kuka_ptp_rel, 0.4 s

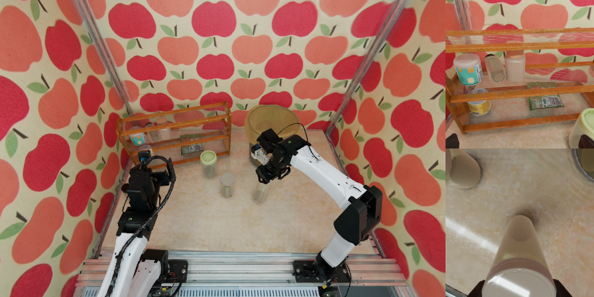R joints 33 99 96 -76 0 0, 302 -106 197, 18 11 -98, 54 -84 1, 54. L joints -4 40 38 -10 -10 -2, 298 314 298, 98 10 -18, 10 -99 0, 96. Camera -134 72 883, 65 0 -76, 0 -100 0

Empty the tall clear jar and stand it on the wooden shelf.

R: PTP_REL {A1 3.14, A2 -8.55, A3 -2.25, A4 3.13, A5 -1.62, A6 1.19}
R: GRIP(38.6)
L: PTP_REL {A1 -3.78, A2 -2.33, A3 -2.64, A4 1.45, A5 2.22, A6 5.46}
